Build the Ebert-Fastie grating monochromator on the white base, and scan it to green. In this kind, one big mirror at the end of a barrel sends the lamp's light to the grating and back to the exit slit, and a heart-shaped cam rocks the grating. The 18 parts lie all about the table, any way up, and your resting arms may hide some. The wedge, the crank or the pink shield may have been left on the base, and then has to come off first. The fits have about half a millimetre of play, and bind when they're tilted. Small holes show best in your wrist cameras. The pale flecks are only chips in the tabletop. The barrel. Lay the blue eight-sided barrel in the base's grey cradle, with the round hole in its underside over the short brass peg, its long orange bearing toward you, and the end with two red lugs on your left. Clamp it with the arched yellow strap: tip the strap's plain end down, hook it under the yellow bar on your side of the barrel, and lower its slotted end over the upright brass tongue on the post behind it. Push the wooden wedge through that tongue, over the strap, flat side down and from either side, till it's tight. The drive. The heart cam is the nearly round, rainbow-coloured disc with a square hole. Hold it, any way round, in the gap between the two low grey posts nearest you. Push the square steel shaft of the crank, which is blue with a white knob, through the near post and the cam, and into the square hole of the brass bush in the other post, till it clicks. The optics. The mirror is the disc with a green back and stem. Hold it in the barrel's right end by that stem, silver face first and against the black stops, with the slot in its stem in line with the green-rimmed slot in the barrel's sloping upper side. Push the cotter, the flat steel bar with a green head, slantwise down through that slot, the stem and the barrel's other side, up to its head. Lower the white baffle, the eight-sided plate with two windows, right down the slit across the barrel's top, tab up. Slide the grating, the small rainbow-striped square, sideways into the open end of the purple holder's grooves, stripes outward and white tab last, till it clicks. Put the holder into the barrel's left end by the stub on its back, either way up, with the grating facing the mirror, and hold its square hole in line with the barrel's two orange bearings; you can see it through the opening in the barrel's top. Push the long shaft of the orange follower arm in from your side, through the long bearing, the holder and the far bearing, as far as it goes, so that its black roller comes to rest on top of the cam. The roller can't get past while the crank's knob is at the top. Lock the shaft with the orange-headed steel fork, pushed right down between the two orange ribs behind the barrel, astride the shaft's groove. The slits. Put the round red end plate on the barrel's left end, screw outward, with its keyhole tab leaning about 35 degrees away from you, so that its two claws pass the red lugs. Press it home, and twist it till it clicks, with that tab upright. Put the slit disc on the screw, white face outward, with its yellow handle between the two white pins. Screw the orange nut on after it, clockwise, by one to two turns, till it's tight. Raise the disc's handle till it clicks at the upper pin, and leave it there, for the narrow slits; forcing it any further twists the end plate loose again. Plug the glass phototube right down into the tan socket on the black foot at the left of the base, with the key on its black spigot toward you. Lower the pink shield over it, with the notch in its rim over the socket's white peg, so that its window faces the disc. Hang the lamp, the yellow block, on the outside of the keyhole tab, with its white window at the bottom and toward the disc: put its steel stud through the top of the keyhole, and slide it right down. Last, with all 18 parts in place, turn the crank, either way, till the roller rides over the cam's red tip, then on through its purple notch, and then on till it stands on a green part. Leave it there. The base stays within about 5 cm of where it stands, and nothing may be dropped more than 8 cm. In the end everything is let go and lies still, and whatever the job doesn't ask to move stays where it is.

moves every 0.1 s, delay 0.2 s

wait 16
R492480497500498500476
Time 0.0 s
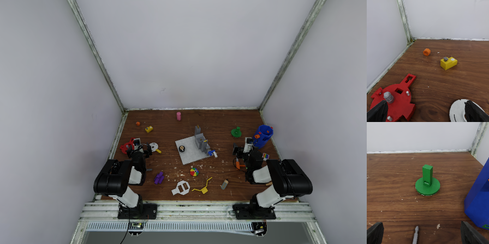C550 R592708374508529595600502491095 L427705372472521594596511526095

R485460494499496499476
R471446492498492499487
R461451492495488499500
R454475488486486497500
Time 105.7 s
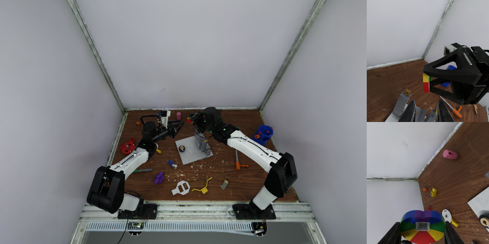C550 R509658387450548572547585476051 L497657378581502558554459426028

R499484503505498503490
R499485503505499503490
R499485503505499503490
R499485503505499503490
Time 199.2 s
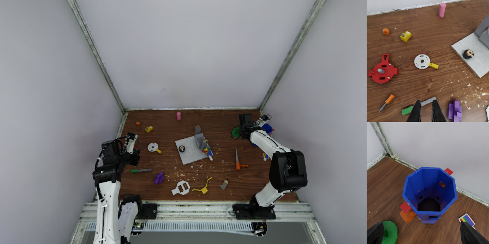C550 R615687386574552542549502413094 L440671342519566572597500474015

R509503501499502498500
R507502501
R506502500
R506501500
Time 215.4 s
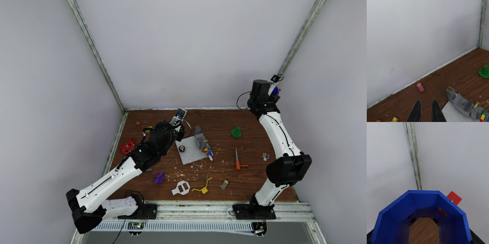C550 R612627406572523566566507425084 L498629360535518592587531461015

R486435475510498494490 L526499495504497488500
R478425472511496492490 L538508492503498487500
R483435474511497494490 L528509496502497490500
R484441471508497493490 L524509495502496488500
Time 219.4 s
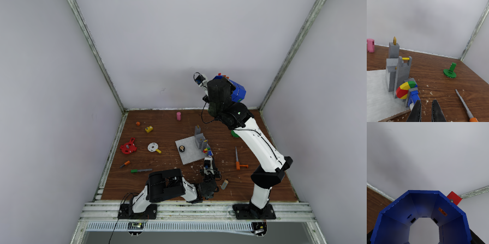C550 R540605388525515596554416499084 L539695342522500597594475478015

R475517496494493489490 L499502501
R474523498492492488490 L499502501
R475523498492493488490 L499502501
R476526497492493488490 L499502501
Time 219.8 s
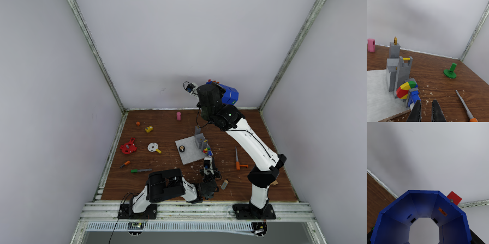C550 R532613388520521596543410510084 L539695342522500598594474479015

R477526496492493488490 L499502501
R480524495493493489490 L499502501
R481526495492494489490 L500502501
R482530495492494488490 L500502501
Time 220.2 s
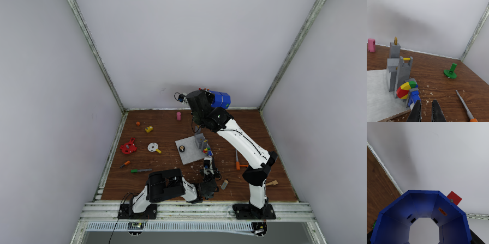C550 R524625389517529594529407524084 L539695342522500598594474479015

R482531496492495488490
R484533495491495488490
R486533494491496488490
R488534494491496488490
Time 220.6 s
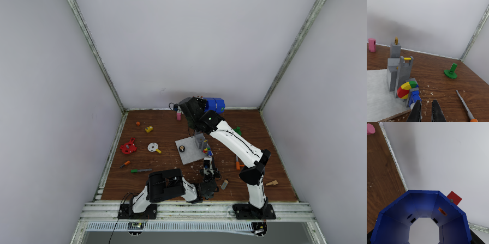C550 R518637388516537591515408535084 L539695343521500598594474480015

R491535492490496487490
R493537492490496487490
R495535492490497487490
R498537491490497486490
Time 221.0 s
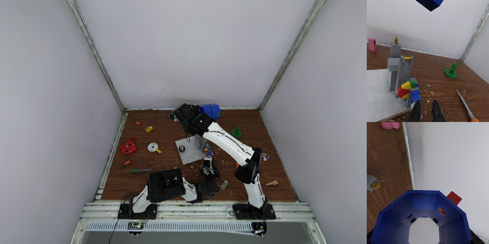C550 R514651387517546587502411546084 L539695343521500598594474480015

R500537490490498486490
R502533490491498486490
R505530490491499487490
R506525490492499488490
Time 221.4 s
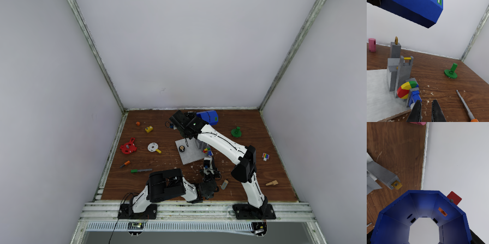C550 R514665385521554581489419557084 L539695343521500598594474480015

R507521490493499488490
R507516491495499490490
R505512493497500493490
R504509494499500495490
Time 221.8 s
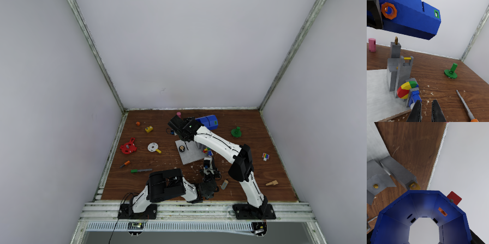C550 R515675384527559576481426564084 L539695343521500598594474480015

R502506496501500497490
R501504497
R500500498
R499496498504499500490
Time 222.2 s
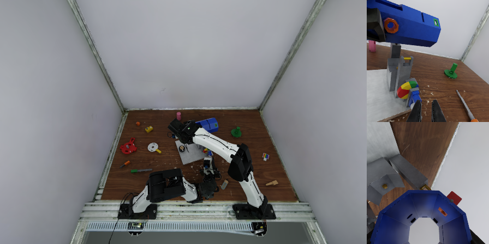C550 R516681382530561573477430568084 L539695343521500598594474480015

R500495498504499500490
R500491498504500500490
R500484498504500501490
R500481498504500501490
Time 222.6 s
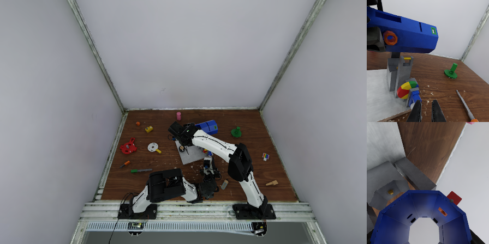C550 R516686382530562573476431568084 L539695343521500598594474480015

R500481498504500501490
R500481498504500501490
R500481498504500501490
R500481498504500501490
R500481498504500501490
R500481498504500501490
R501482499504500501490
R503484499504500500490
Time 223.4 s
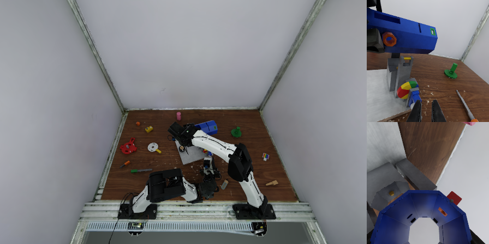C550 R516686382530561573476431568084 L539695343521500598594474480015

R505487500503501500490
R505489501
R504491501
R504491501
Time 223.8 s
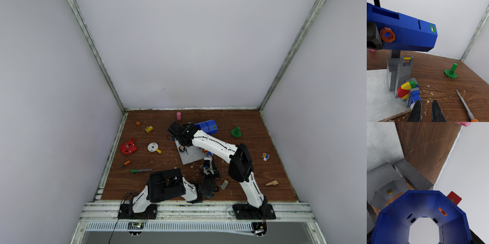C550 R515684382529561574476430567084 L539695343521500598594474480015

R504491501
R504492501
R504492501
R504492501
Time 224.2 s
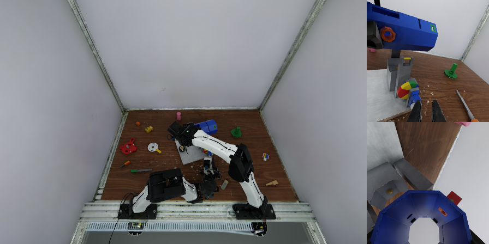C550 R515684382529561574476430567084 L539695343521500598594474480015

R504492501
R504492501
R504492501
R503493501
R503493501
R503493501
R503493501
R503493501
R503493501
R502494500
R502496501
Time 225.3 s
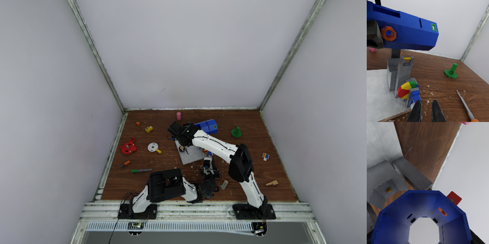C550 R516683382529560574476429567084 L539695343521500598594474480015

R502497500
R501497500
R501497501
R501497500
R501497500
R501498500
R501498500
R501498500
R501498500
hold
R501498500
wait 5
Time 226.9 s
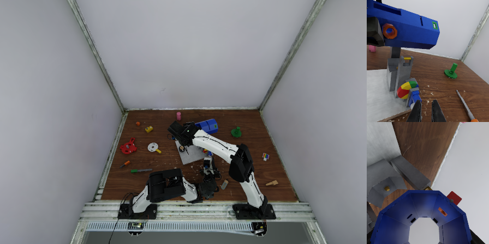C550 R516682382530559575476429566084 L539695343521500598594474480015

hold
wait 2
R499507499501500501490
R498513498
R499520498
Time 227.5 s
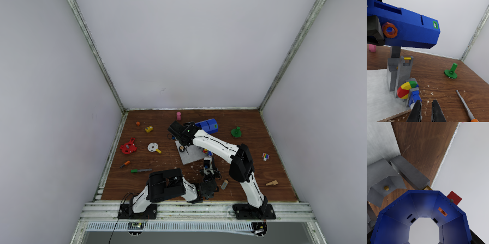C550 R516682382530559575477428566084 L539695343521500598594474480015

R497524500
R497524501
R496521501
R497518501
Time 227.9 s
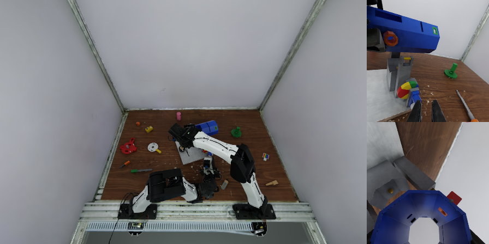C550 R517686381530559575477428566084 L539695343521500598594474480015

R497513501
R497513501
R498514500
R499517500
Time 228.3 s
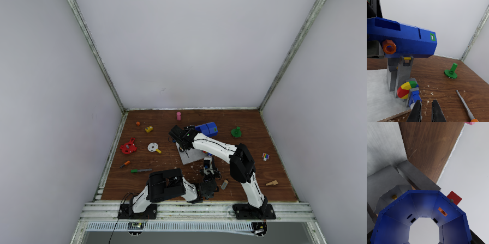C550 R516689381529559575477428565084 L539695343521500598594474480015

R500518500
R499514500
R499511500
R499509500
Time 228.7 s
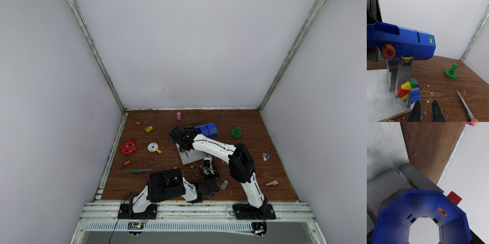C550 R516692382529559576478427565084 L539695343521500598594474480015

R500509500
R500509499
R500508499
R500507499
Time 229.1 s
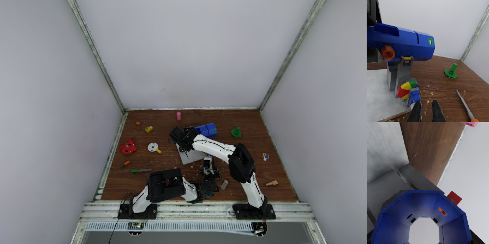C550 R516693382529558576478427565084 L539695343521500598594474480015

R500507500
R500507499
R500507499
R500507499
R500507499
R500507499
R500506499
R500505500
R499504500
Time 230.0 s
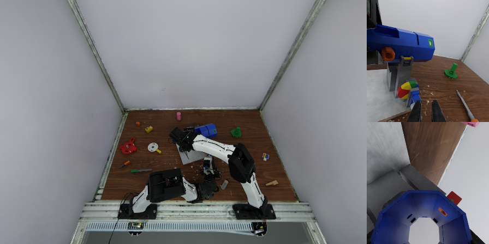C550 R516693382529559576478427565084 L539695343521500598594474480015

R499503500
R499503500
R500503500
R500504500
R500503500
R500503500
R499503500
R500503500
R500503500
R499506500
R499509500
R499511500
R499513500
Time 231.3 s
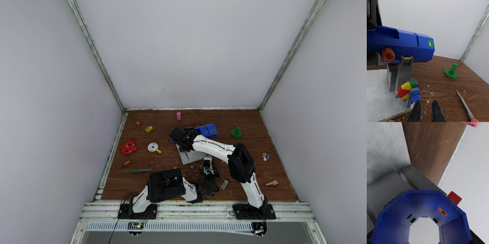C550 R516694382529558576478427565084 L539695343521500598594474480015

R498513500
R498514500
R498512500
R498510500
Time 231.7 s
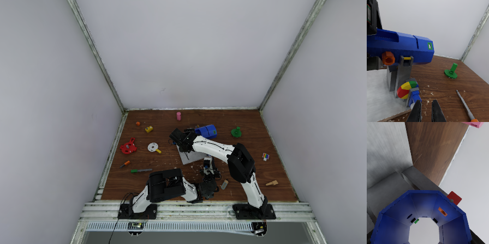C550 R516696381529558576478427565084 L539695343521500598594474480015

R498508500
R498508500
R499508500
R499508500
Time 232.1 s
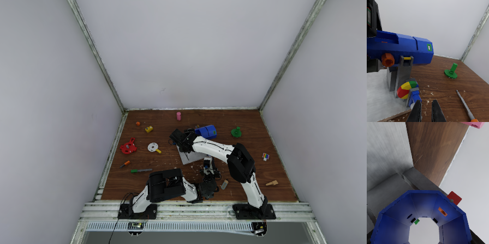C550 R516697382529558576478427564084 L539695343521500598594474480015

R499508500
R499508500
R499508499
R499508499
R499508500
R499508500
R500508500
R500510500
R500511500
R500513500
R499513500
R499514500
R499514500
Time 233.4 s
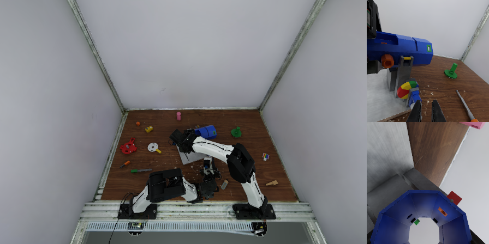C550 R516697381528558576478426564084 L539695343521500598594474480015

R499515500
R499516500
R499515500
R500514500499500497490
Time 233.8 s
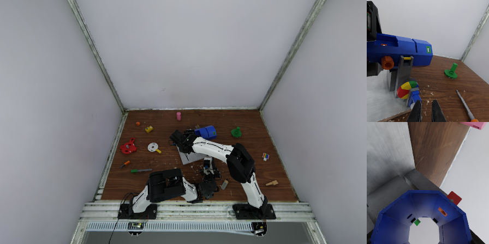C550 R516698381528558576479426564084 L539695343521500598594474480015

R499512500499500497490
R499512500499500497490
R499512500498500497490
R500512501498500497490
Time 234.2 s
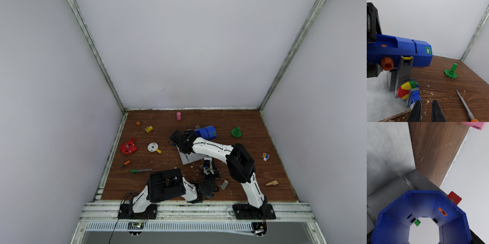C550 R516699381528558577479426564084 L539695343521500598594474480015

R500512501498500497490
R500512501498500497490
R500512501498500497490
R500512501498500497490
R500510501
R500505501
hold
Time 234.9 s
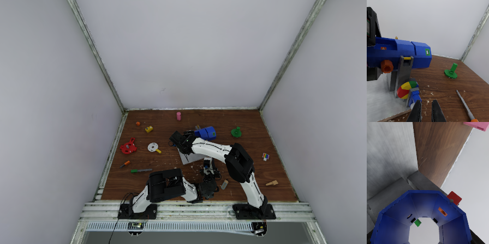C550 R516701381529558576477427565084 L539695343521500598594474480015

hold
R500503500
R500506500
R500508500
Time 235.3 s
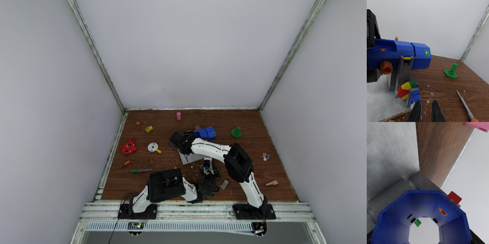C550 R516702381530558576477427565084 L539695343521500598594474480015

R500510500
R500510500
R500510500
R500510500
R501510500
R500510500
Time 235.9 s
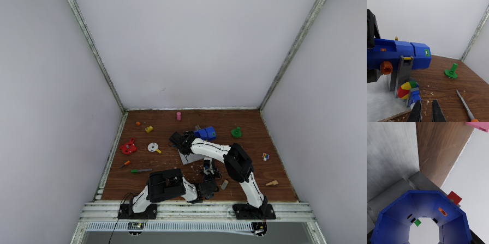C550 R516702381530558576476427564084 L539695343521500598594474480015

R500510500
R498510499
R499510499
R498509499
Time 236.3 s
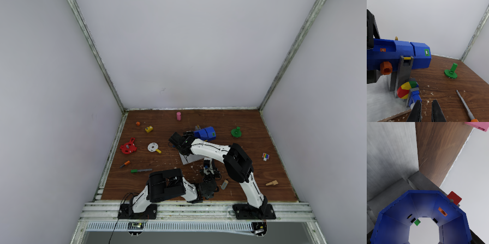C550 R516702381530556577476427563084 L539695343521500598594474480015

R498510499
R498510499
R498510499
R498509499
R499509499
R498509499
R499505499499500501514
R499500500500500500510
R500492500502501499508
R503483500503502497500
R503484500502501498500
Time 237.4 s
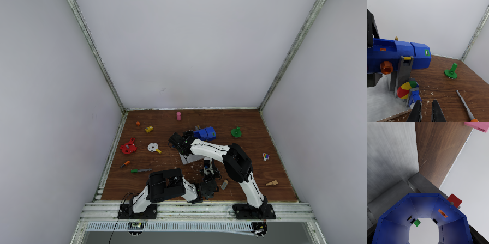C550 R515702382530556577476426563093 L539695343521500598594474480015

R502490500
R502497498499500500500
R502500498498500501500
R502502498
